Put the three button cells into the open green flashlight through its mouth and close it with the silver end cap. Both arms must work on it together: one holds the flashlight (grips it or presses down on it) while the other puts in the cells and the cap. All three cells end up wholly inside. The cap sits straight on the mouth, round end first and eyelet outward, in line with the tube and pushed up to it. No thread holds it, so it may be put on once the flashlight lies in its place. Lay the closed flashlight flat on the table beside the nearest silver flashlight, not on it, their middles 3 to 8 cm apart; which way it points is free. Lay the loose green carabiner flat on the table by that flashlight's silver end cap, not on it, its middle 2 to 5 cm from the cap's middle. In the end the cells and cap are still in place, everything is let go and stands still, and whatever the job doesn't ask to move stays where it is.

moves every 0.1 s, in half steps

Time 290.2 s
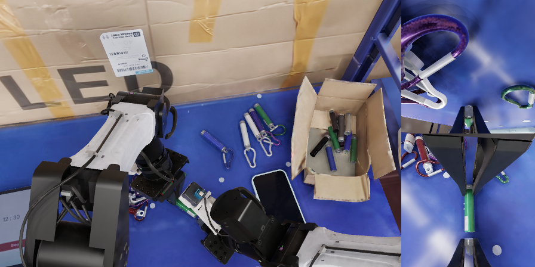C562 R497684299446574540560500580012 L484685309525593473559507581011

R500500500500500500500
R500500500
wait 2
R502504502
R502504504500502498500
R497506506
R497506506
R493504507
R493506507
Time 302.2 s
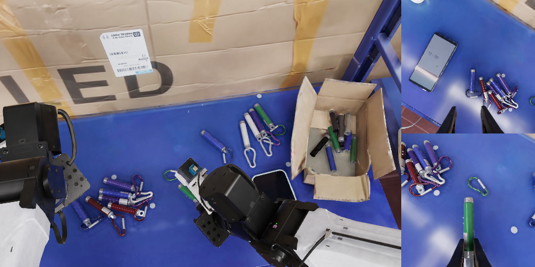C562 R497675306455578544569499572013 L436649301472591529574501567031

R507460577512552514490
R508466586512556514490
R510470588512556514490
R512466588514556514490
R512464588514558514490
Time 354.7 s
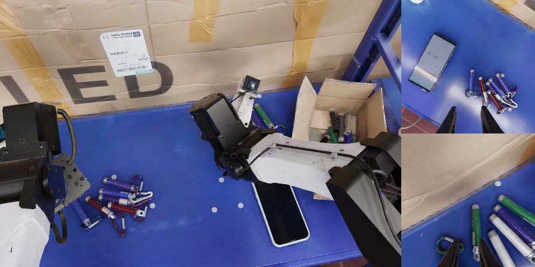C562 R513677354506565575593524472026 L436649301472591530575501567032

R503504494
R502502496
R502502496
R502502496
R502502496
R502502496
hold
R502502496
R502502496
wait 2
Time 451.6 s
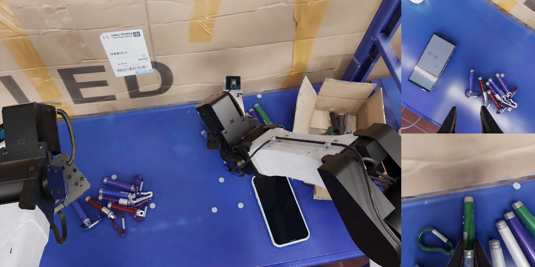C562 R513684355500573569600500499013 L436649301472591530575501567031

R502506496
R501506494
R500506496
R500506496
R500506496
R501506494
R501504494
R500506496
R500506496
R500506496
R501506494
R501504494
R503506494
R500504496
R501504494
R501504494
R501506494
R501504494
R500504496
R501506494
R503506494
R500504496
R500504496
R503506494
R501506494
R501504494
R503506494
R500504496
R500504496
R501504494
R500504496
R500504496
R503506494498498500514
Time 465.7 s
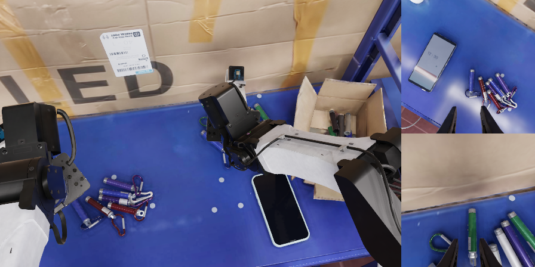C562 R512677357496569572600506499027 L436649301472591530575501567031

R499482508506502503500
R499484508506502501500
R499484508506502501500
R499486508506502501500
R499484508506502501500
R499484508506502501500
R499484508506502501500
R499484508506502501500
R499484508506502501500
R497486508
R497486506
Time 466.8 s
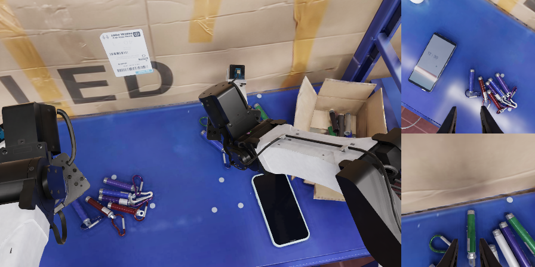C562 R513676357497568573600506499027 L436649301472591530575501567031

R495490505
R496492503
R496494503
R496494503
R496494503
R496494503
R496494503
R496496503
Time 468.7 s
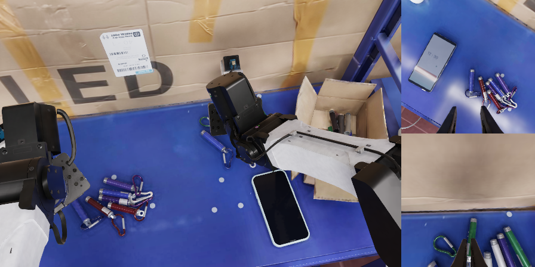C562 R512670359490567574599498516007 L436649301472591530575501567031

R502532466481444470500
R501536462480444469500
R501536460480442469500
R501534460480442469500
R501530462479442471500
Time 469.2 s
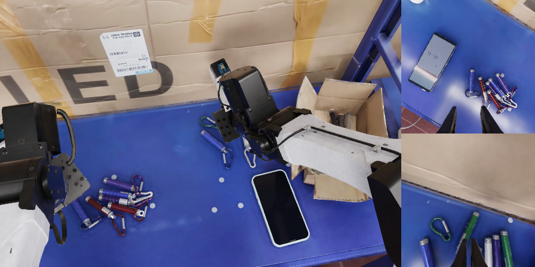C562 R513672356481574565587483545007 L436649301472591530575501567031

R498524466481442472500
R496518469483444474500
R493514471483442474500
R494516469483442474500
R496520467481442474500
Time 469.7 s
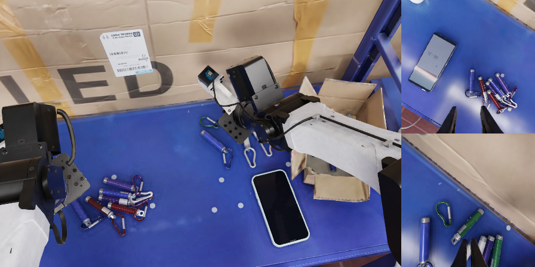C562 R513671354476580554565472570007 L436649301472591530575501567031

R498526466479444473500
R500532464477444471500
R499542462475444471500
R499552458474444469500
R499564456470444468500
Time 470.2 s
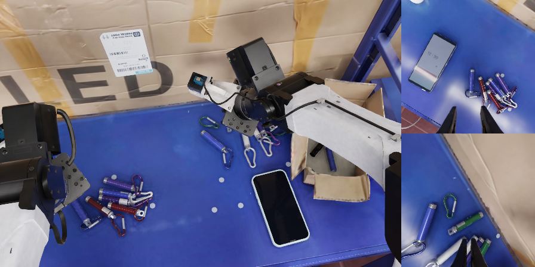C562 R512667354474585545535465587007 L436649301472591530575501567031

R499566456470444468500
R499566460471450472500
R501564460471454474500
R503564460474468483500
R503564462475480489500
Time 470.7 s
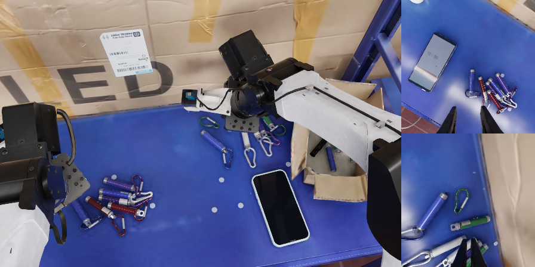C562 R511670352478591535508466594007 L436649301472591530575501567031

R502560464477488493500
R500556466478492495500
R500554468478494497500
R500552468478496497500
R502552468478496497500
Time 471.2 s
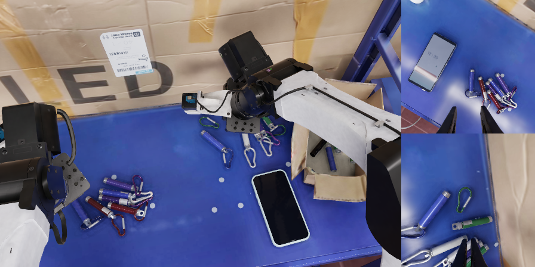C562 R511671352478592534505466594007 L436649301472591530575501567031

R500552468478496497500
R502552468478496497500
R500552468478496497500
R502552470478498497500
R500552468478498499500
R502552470478498499500
R500552470478496497500
R500552468478496497500
R500552468478496497500
R502552470478498497500
R502552470478498499500
R502552470478498499500
R500552470478498497500
R500552470478498497500
R500550470478498497500
R502550470480498498500
R501550472480498498500
R501550472480498500500
R501550472480498498500
R499550472480498498500
R500550470480498498500
R501550472480498498500
R503550472480498498500
R501550472480498500500
R501550472480498498500
R499550472480498498500
R501550472480498500500
R501550472480498498500
R501550472480498498500
R500550470480498498500
R501550472480498498500
R501550472480498498500
R501550472480498498500
R501550472480498498500
R501550472480498498500
R503544472480498500500
R503530476486498500500
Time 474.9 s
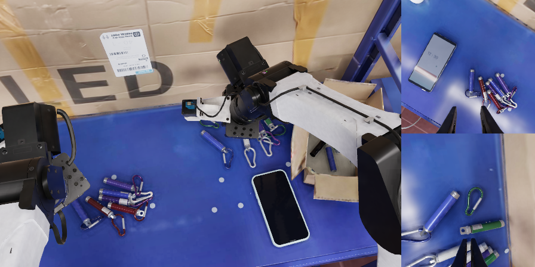C562 R511676350479594528503472596007 L436649301472591530575501567031

R502514484492500501500
R501508488
R501508490
R501508490
R501508490
R503508490
R503508490
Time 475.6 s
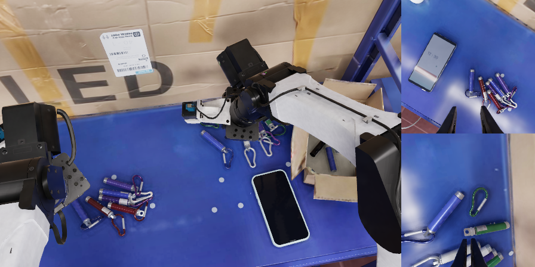C562 R511677349479594526503474596007 L436649301472591530575501567031

R501506492
R501502494
R500502496
R501502494
R501504492
R501506490496500500500
R501506490
R499502492
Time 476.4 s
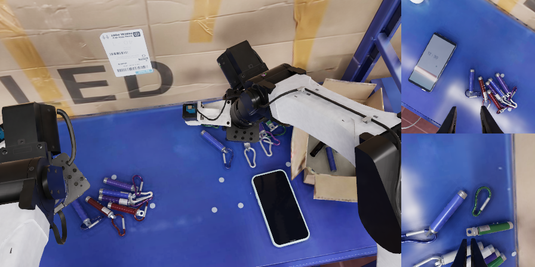C562 R512678348479594525503475597007 L436649301472591530575501567031

R501502494
R501502494
R501502494
R501502494
R503502494
R503502494
R501502494
R501502494
R501502494
R503502494
R503502494
R501502494
R501502494
R501502494
R502502496
R502502496
R500502496
R500502496
R500502496
R502502496
R502502496
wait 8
R500502500
R500508498498500500500
R500514498
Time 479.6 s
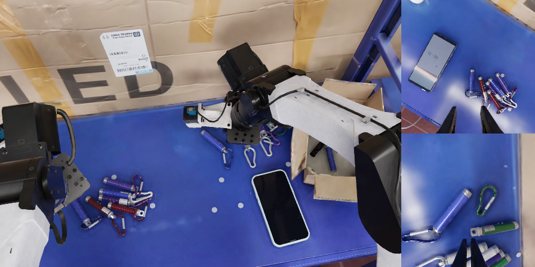C562 R512679347479595524503476597007 L436649301472591530575501567031

R500516500496500498500
R500516500
R500518502
R500520502
R500520502496500498500
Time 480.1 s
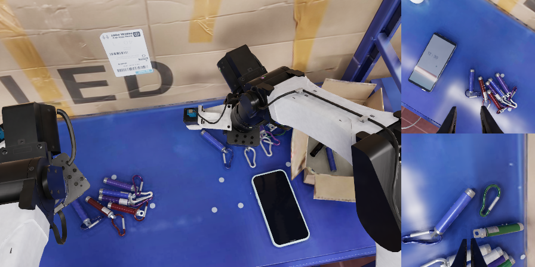C562 R512680346480595522503478597007 L436649301472591530575501567031

R500522500
R500524502
R500520502496500498500
R500520502
R500520502
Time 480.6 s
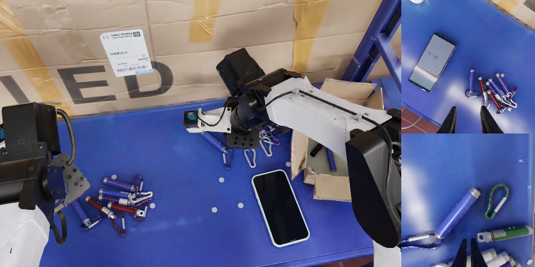C562 R513683346481596520503480598007 L436649301472591530575501567031

R500518502
R500518502498500498500
R500520502
R500522502496500498500
R500520502
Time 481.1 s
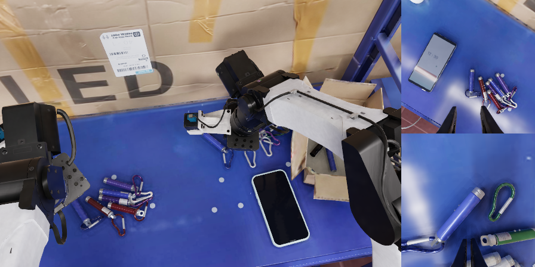C562 R513685345482596519503481598007 L436649301472591530575501567031

R500520502
R500500500
hold
R500498500
R502498500
R502496500
R502494502
R500494502
R500494504
R500494504
R499494506
R499494506502500500506
R497494506502500500506
R497494506
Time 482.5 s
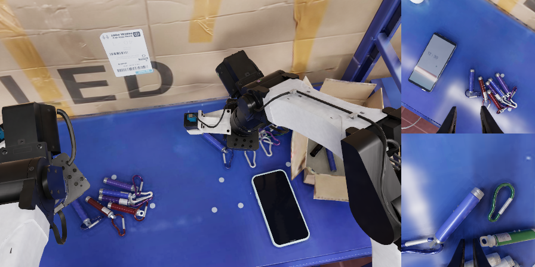C562 R513685346482596519503481598012 L436649301472591530575501567031

R500494504
R500494504
R500494504
R500494504
R500494504
R498494504
R498494504
R500494504
R500494504
R498494504
R498494504
R500494504
R500494504
R500494504
R498494504
R500494504
R498494504
R497494506
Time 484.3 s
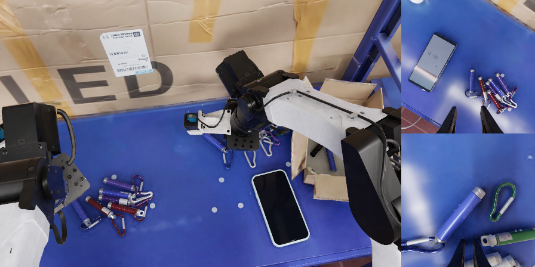C562 R513685345482597519503481598012 L436649301472591530575501567031

R497494506
R497494506
R497494506
R497494506
R497494506
R497496506
R497496508
R499496506
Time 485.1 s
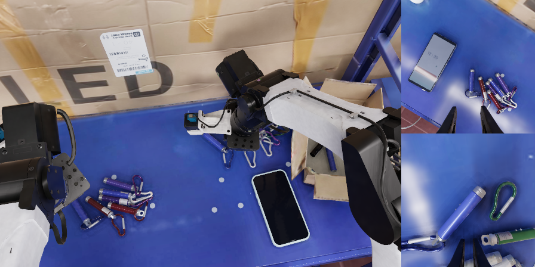C562 R513685345482597518503482598012 L436649301472591530575501567031

R499498506
R500498504
R498498504
R498498504
R498498504
R500498504
R500498504
R500498504
R500498504
R500498504
R500498504
R498498504
R498498504
R498498504500500500506
R500498504500500500506
hold
R502504500
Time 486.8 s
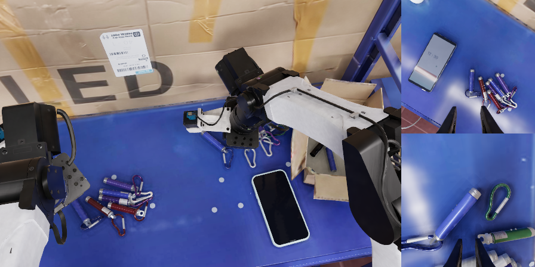C562 R513684346482596519503481598018 L436649301472591530575501567031

R500506498
R500506498
R500504498
R500504498
R500506498
R500506498
R502506500
R500506498
R500506498
R500504498
R502506500
R500506498
R500504498
R500506498
R500504500
R500504498
R500506498
R500506500
R500506500
R500504498
R500506498
R500506498
R500506500
R500504500
R502506500
R500506500
R500506498
R500506498500498500491
R500506498500498500491
R500506498500500500495
R500506498
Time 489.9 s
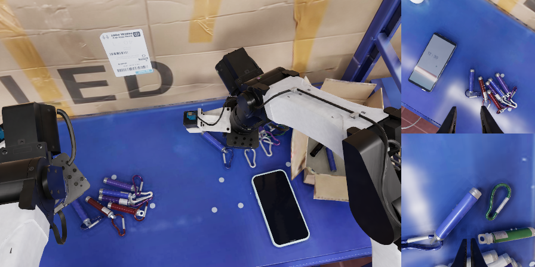C562 R513684346482596519503481598007 L436649301472591530575501567031

R500506498
R500506498
R500506498
R502506498
R502508498
R502508496
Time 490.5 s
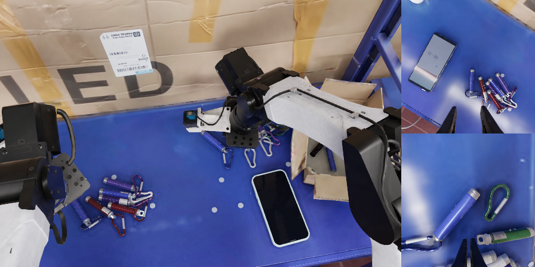C562 R513684346481596520503480598006 L436649301472591530575501567031

R502510496
R503512494496500498500
R503512494
R503512494
R505512495
R505512495
R505510495
R503508494
R503508494
R503508494
R505508495
R505508495
R505508495
R503508494
R503508494
R503508494
R504508497
R504508497
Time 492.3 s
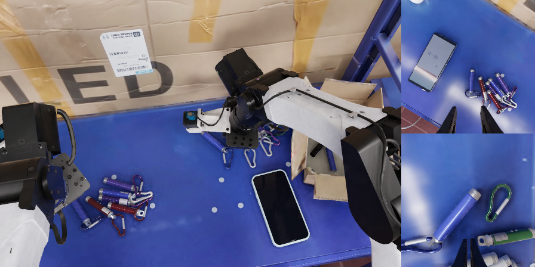C562 R513684346482596519503481598006 L436649301472591530575501567031

R504506497
R502504496
R502504496
R502504496
R502502498
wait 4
R500502498
R500504498
hold
hold
R500504500
R502502502
hold
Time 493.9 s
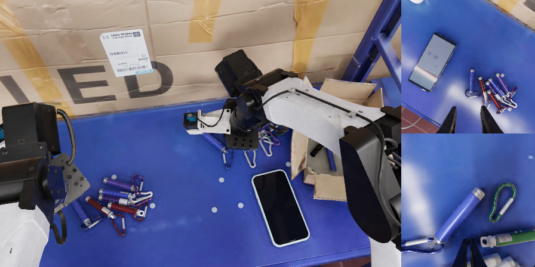C562 R513685346482597518503482598006 L436649301472591530575501567031

hold
R500500504500498500505
R500500504500498500505
hold
hold
hold
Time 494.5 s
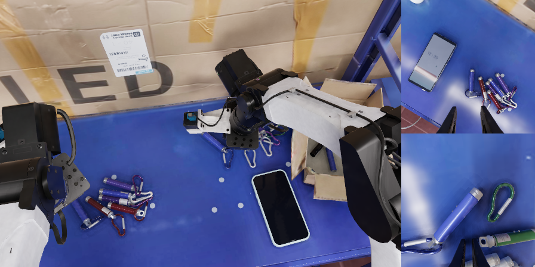C562 R513685346482597519503482598010 L436649301472591530575501567031

hold
hold
hold
hold
hold
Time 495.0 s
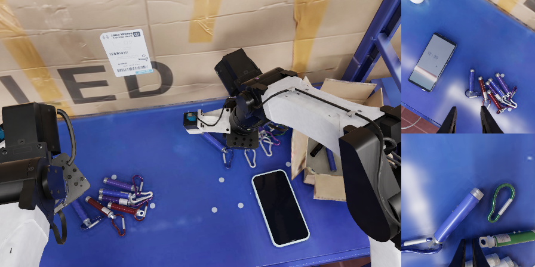C562 R513685346482597518502482598010 L436649301472591530575501567031

hold
R500500502
R500502502
R500502504
hold
R500500504502500500505
R500502504502500500505
hold
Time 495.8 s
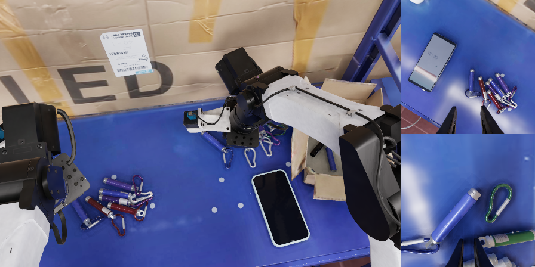C562 R513685347482597518502482598015 L436649301472591530575501567031

hold
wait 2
R500502498500500500495
R500500496500500500495
R499500494500500500495
R499498494
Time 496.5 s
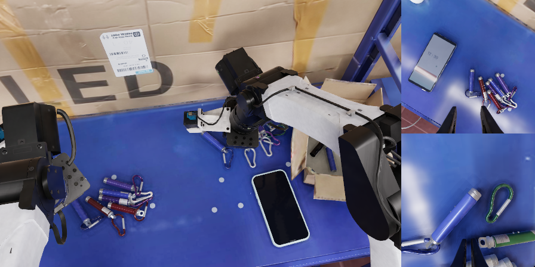C562 R513685347482597518502482598007 L436649301472591530575501567031

R501498492
R501498492
R501498492
R503498492
R503498492
R503498492
R503498492
R503498492
R503498492
R503498492
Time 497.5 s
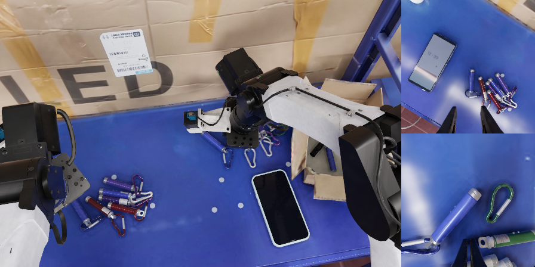C562 R513685347482597518502482598006 L436649301472591530575501567031

R505498493
R505486493
R505474493
R503456492
R503436494
R502418496502504500540
R502402500505506505540
R508394499507520511540
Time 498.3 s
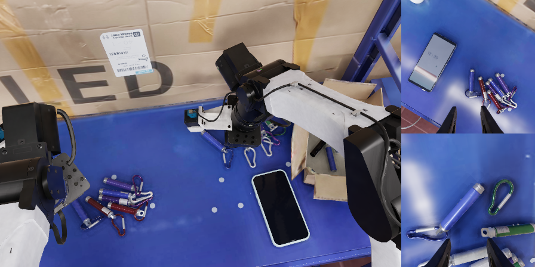C562 R514681345484598515503485599050 L436649301472591530575501567031

R515390494508534517540
R519392490508544521540
R526400487505552525521
R533414480501554524506
R535424474499556524500
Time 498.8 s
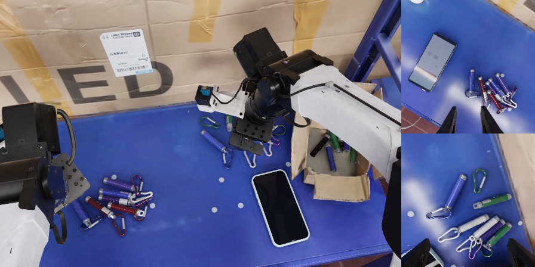C562 R518667342479595521529485595094 L436649301472591530575501567031

R536428472501556524500
R535430474501556526500
R537432476503556527500
R537434480505554527500
R524446487506540521500
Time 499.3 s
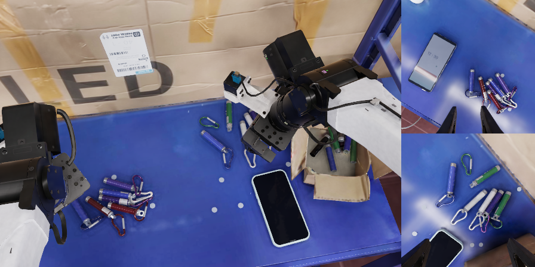C562 R527660336477594526558492581094 L436649301472591530575501567031

R519448490508536519500
R517452492508532519500
R519454490508530517500
R517452494508528517500
R508456499510520513500
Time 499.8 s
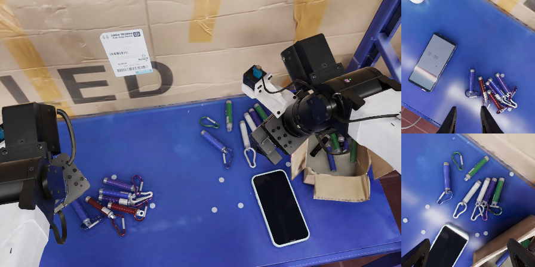C562 R531656334475592529572497570094 L436649301472591530575501567031

R508460499508518513500
R510462499509516511500
R512460497511518511500
R513458495511518511500
R508458497511516511500
